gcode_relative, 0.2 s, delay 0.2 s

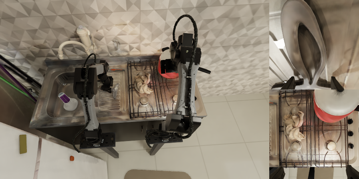R 274 -237 344, 45 2 -89, 1 -100 -2, 93. L 377 136 17, -4 -17 -98, 99 -16 -1, 54. Camera -186 -29 945, 50 -1 -86, -6 -100 -2

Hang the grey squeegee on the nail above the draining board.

T2 G91 G1 X-0.2 Y-0.1 Z1.4 A0.0 B0.0 C0.0 S49.6
